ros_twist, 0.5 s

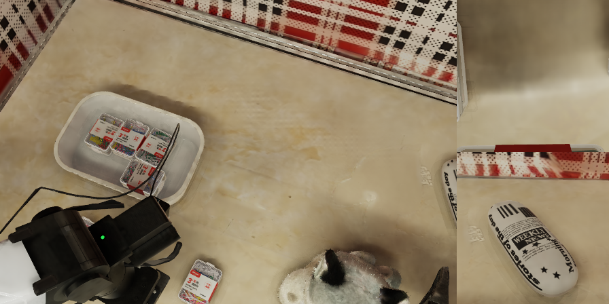R 378 -303 110, 98 -4 -22, -3 -100 5, 90. L 213 163 99, 6 -2 -100, -14 -99 2, 68. Camera 169 -13 787, 38 16 -91, 36 -93 -1

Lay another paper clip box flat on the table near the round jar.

right_twist: {linear: {x: 0.000, y: 0.000, z: 0.000}, angular: {x: 0.00, y: 0.00, z: 0.00}}
right_gripper: {position: 0.090}
left_twist: {linear: {x: -0.063, y: -0.064, z: -0.063}, angular: {x: -0.03, y: -0.02, z: 0.00}}
left_gripper: {position: 0.050}
